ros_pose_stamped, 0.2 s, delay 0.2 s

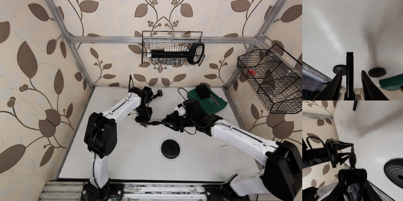R 298 -9 179, 24 77 -59, -21 -55 -81, 29. L 339 94 111, -7 -18 -98, 94 -34 0, 44. Camera -55 62 802, 63 1 -77, 1 -100 0
right_pose: {position: {x: 0.2975, y: -0.0093, z: 0.1785}, orientation: {x: -0.879, y: 0.153, z: -0.061, w: 0.448}}
right_gripper: {position: 0.0293}
left_pose: {position: {x: 0.3390, y: 0.0936, z: 0.1111}, orientation: {x: 0.815, y: 0.570, z: -0.082, w: 0.055}}
left_gripper: {position: 0.0437}

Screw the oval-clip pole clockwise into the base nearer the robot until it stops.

right_pose: {position: {x: 0.2991, y: -0.0088, z: 0.1819}, orientation: {x: -0.878, y: 0.151, z: -0.068, w: 0.450}}
right_gripper: {position: 0.0000}
left_pose: {position: {x: 0.3386, y: 0.0973, z: 0.1280}, orientation: {x: 0.816, y: 0.570, z: -0.084, w: 0.052}}
left_gripper: {position: 0.0459}
